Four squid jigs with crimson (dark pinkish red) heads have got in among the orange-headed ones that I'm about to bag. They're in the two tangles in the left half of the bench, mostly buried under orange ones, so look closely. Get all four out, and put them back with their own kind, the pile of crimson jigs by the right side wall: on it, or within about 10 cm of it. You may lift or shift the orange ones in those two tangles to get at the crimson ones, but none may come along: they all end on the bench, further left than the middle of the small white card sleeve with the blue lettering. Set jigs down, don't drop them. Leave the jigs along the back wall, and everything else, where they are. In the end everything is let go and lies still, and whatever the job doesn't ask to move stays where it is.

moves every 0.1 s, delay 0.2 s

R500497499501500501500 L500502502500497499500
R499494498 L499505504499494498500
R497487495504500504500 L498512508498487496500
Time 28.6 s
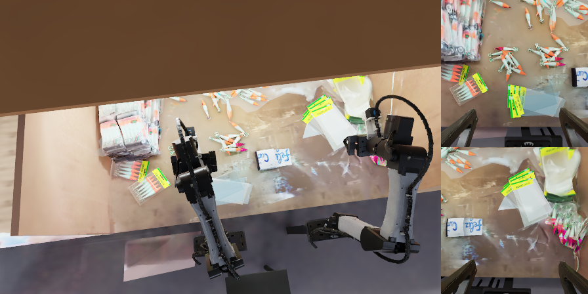C573 R617737327494588547599500512093 L480736311493588547599501513093

R496480493506500507500 L498518512496481494500
R494468489509500510500 L497527517495472492500
R491459486512500512500 L495531521495464490500
R488454483514499514500 L493534523494458489500
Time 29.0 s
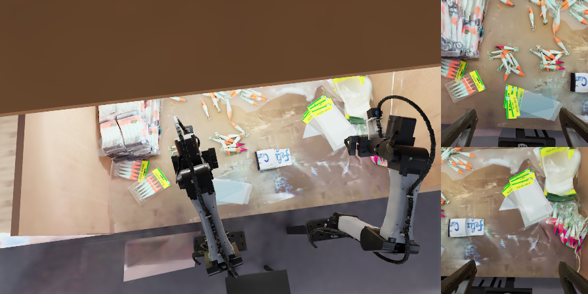C573 R618735326492587548599503511093 L481739313491589544597498523093

R486455481513499515500 L492534524494454489500
R485457481512499516500 L491535524494452489460
R484458482512498516500 L492534523495451489460
R485464484510498515500 L492532523495451489460
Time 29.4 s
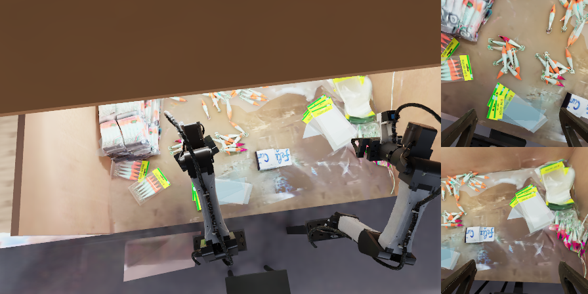C573 R617724323486580558599510510093 L480749320488593534586493551093

R485468485509498514500 L493529523496451490480
R486476488507497511500 L493528523496451490488
R488481490505497509500 L495529522495451490500
R490487493503497506500 L495531521494451490500
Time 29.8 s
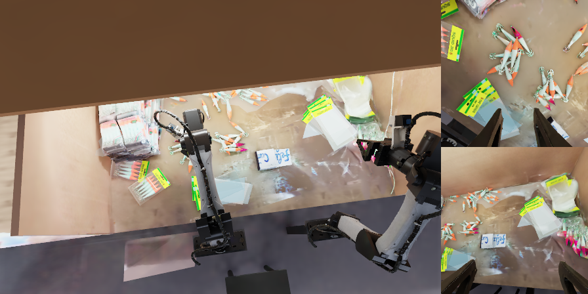C573 R615712318477570567597522511093 L478762329487597519549490586036

R491491495503498505500 L496532519492451489500
R493495498502498504500 L498533517492453489500
R495496499501499503500 L500534516492456488500
R495496499501499503500 L500533515492462489500
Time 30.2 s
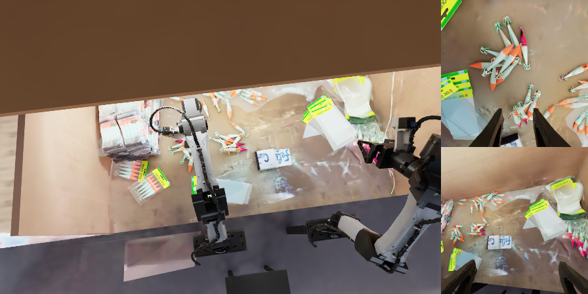C573 R614709317473567569596525512093 L476773339489599510506490599035

R496497499 L499533516492467490500
R496497499 L499529514493476492500
R497497499 L500526511493483493500
R498498499 L501519504493489495500
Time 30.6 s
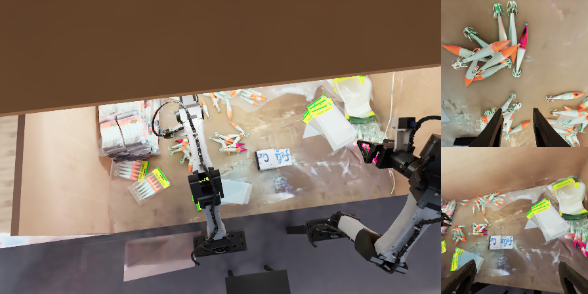C573 R613709317472567569595527513093 L475783348495600505472494596035

R499498499 L501513501494493496500
L501508493494495497500
L502506490493496497500
L502505488493497497500
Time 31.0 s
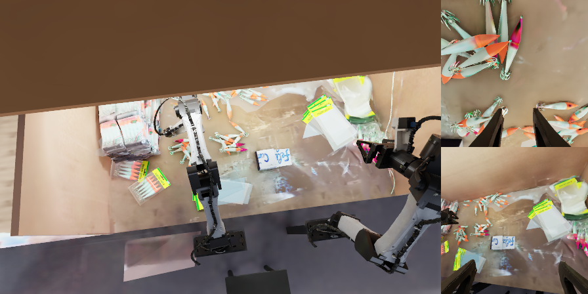C573 R612709317471566569595528513093 L475789354498600504463495593035

L502505488493497497500
L502505488493497497500
L502505488493498497500
L501505489494498498500
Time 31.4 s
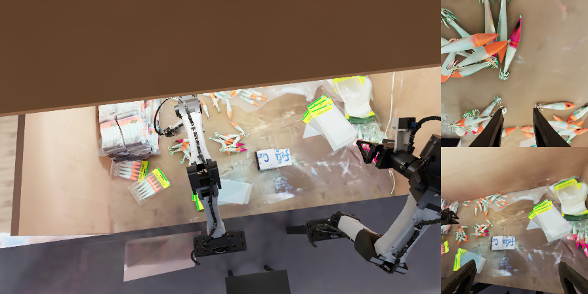C573 R612708316471566569595528514093 L475789354498600504462495593035

L501504491496499498500
L501501495
L501501497
L501501498
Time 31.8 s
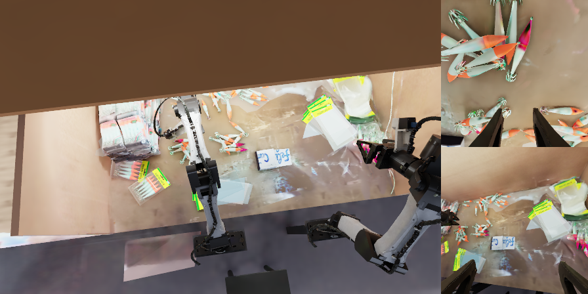C573 R612708316471566569595528514093 L475790352500600500461500592035

hold
hold
hold
hold
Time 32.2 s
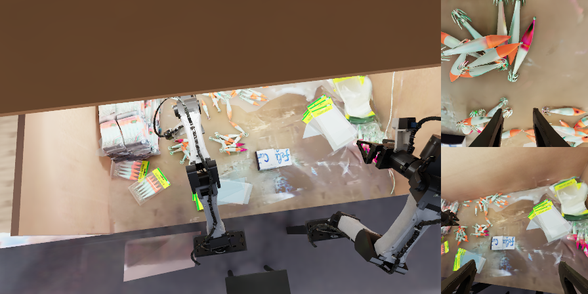C573 R612708316471566569595528514093 L475790351500600499461501592035

hold
L500498502
L500498502
L500498502
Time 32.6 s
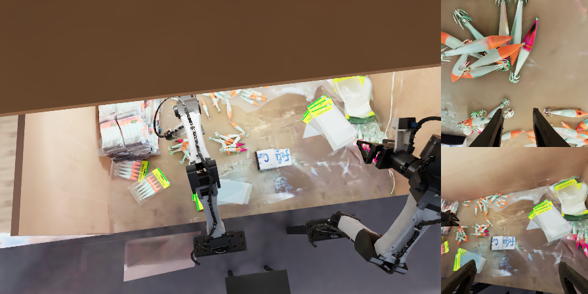C573 R612708316471566569595528514093 L476790351501600498461502592035

L500503501501501501500
L499508500501503501500
L499517498501506501500
L499517499502508501500
L498511502504508501500
L497504506506507502500
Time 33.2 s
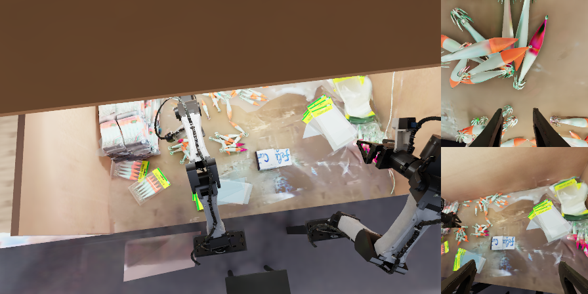C573 R612708316471566569595528514093 L476796348502600494462506592035

L496500508507507502500
L496499506506506502500
L496499506505505502500
L497498505505504502500
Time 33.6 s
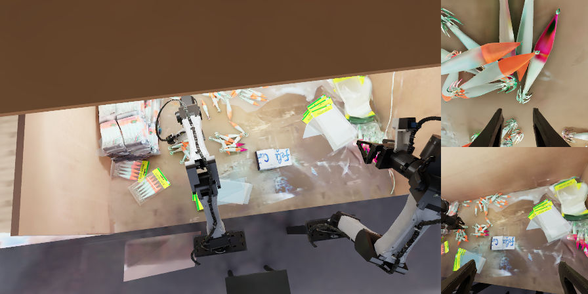C573 R612708316471566569595528514093 L476802348502600494467506594035

L497498505504503502500
L497499504504503502500
L497498505504503502500
L497497504504502501500
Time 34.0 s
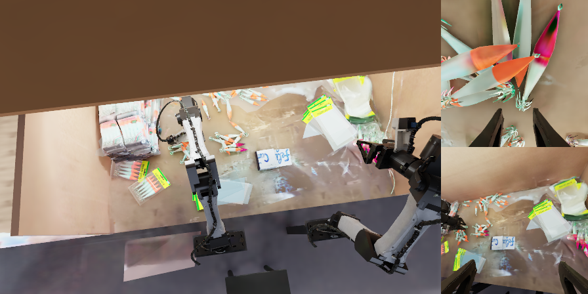C573 R612708316471566569595528514093 L476805348501600495469505595035

L497494504504502501500
L497492504503502501500
L497491503503502501500
L497491503503502501500
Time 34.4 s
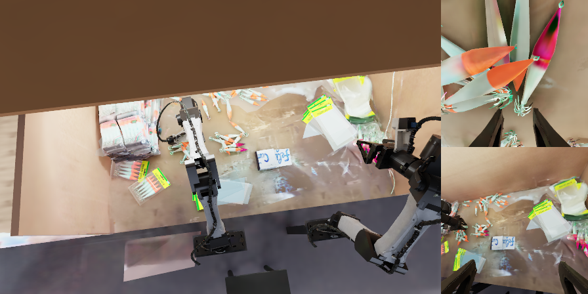C573 R612708316471566569595528514093 L476807348501600496470504595035

L497491503503502501500
L498491503503501501500
L498492503
L499496502
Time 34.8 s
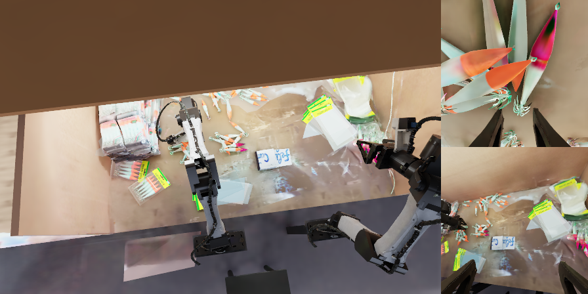C573 R612708316471566569595528514093 L476806348501600496471504596035

hold
hold
hold
hold
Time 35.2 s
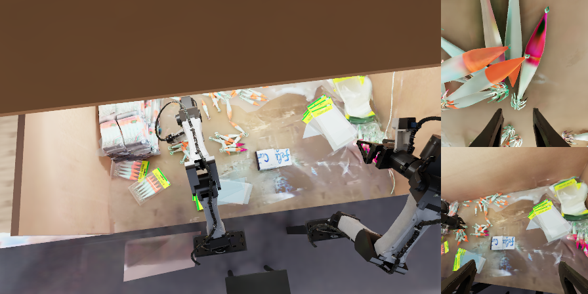C573 R612708316471566569595528513093 L475804349500600499471501596035

L500504500
L499506501
L499511501
L500515500
L500519499
L500521498
L500520498
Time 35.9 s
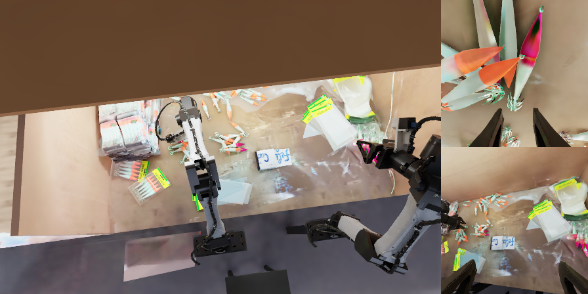C573 R612708316471566569595528513093 L475805350500600500471500596035

L500519498
L500517498
L500515497497500500500
L501515496496500500472
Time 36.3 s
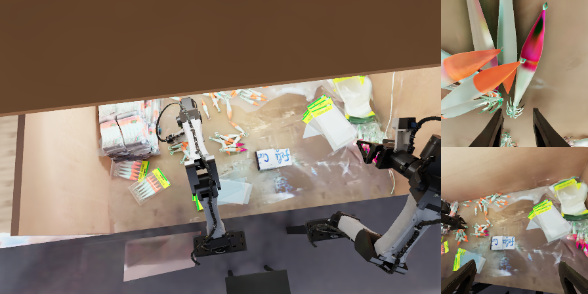C573 R612708316471566569595528513093 L475807350500600501471499596035

L501515495496500500472
L501515495496500500486
L501514495496500500492
L501514495496500500492
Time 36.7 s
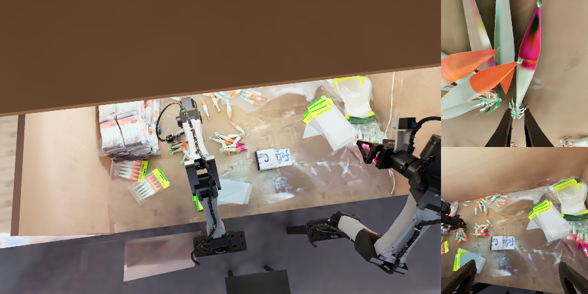C573 R612708316471566569595528513093 L475807350500600502471498596016

L501514495496500499492
L501511497496500499490
L501509499496500499490
L503502502496500499490
L505495504497500500490
L509484506
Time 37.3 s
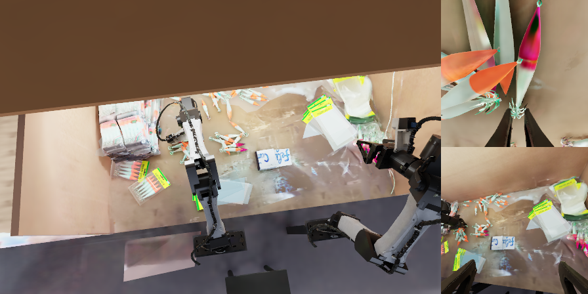C573 R612708316471566569595528513093 L475807350500600501471499596016

L511474506
L514463506
L515456504
L512462500
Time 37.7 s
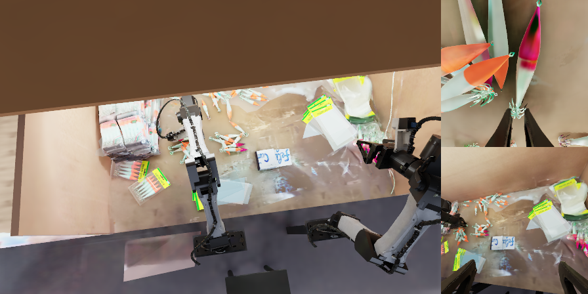C573 R612708316471566569595528513093 L476805352500600499472501596016

L510470496
L507487493497498499490
L505497494497498499490
L504499496
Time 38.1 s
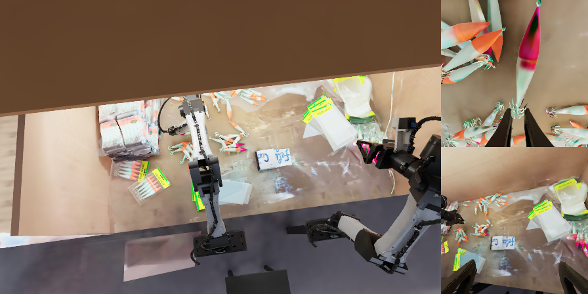C573 R612708316471566569595528513093 L479796355500600501472499596016

L504498497
L504496497
L504495497
L504495497
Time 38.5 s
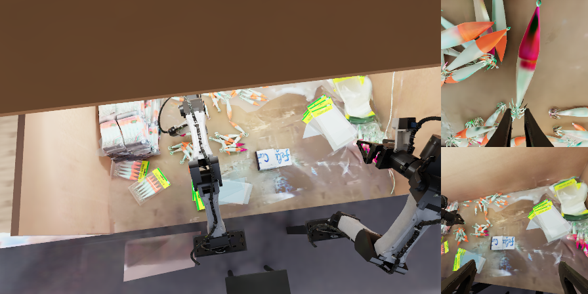C573 R612708316471566569595528513093 L479797354500600499472501596016

L504495497
L504495497
L503495498
L502495499
L501495500
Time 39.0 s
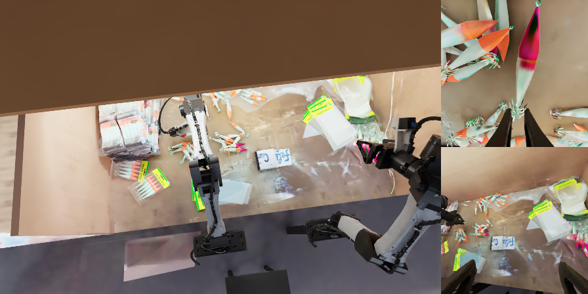C573 R612708316471566569595528513093 L480797353500600498471502596016

L500496501
L500496502
L500496502
L500496502
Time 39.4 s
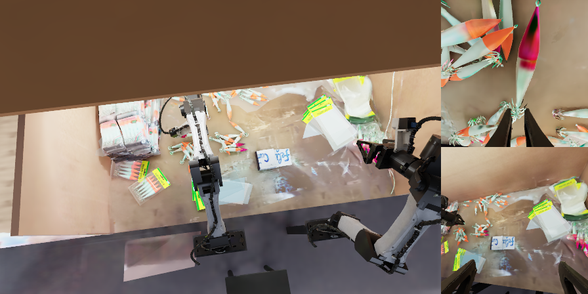C573 R612708316471566569595528513093 L480796353500600497471503596016

L500496502
L500496502
L500496502
L500496502
L500496502
L500496502
L500496502
L500497501
L500498501
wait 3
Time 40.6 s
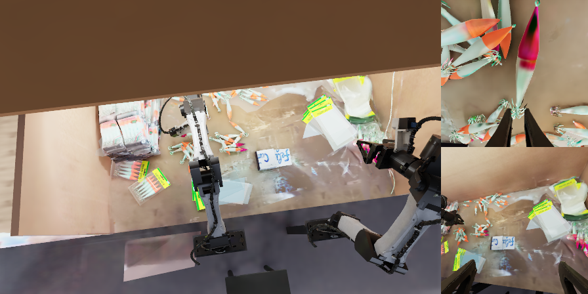C573 R612708316471566569595528513093 L480795353500600498471502596016

hold
L503498500500502501490
L505494499
L512486498500507501490
L517478497500510501490
L526473495500518502490
L534472492499524502490
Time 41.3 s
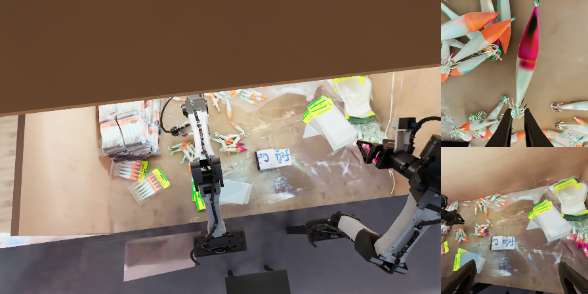C573 R612708316471566569595528513093 L482794354500600499473501596016

L542480489498531502490
L546488488498536502490
L548496487498540503490
L549503486498542503490
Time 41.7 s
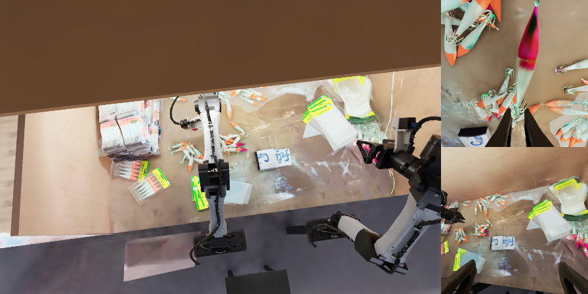C573 R612708316471566569595528513093 L495785353500600501497499600016

L549507488498544503490
L548508492500544503490
L548508494501545503490
L548507495501545502490
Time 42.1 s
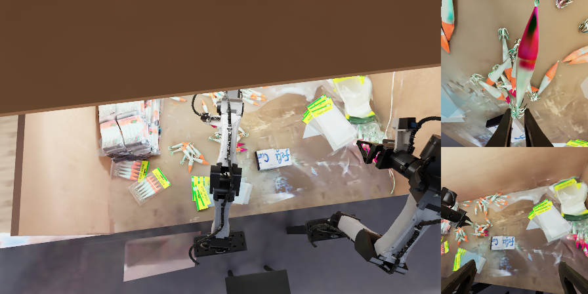C573 R612708316471566569595528513093 L513784349500600500538500592016

L548506495502545502490
L548506496502545502490
L549507498502545502490
L550508499502545502490
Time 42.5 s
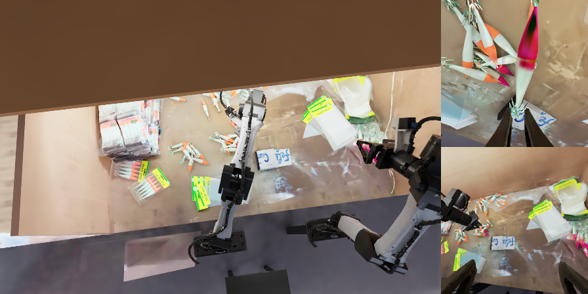C573 R612708316471566569595528513093 L529785346500600500571500571016

L551513499501545503490
L549520495499545505490
L547522494500544506490
L546520494502544507490
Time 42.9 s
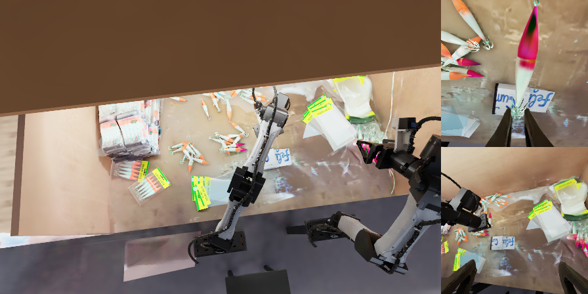C573 R612708316471566569595528513093 L550783344503600506596496527016

L544518497506543508490
L543517499510542509490
L542518501514541509490
L542519505518540509490
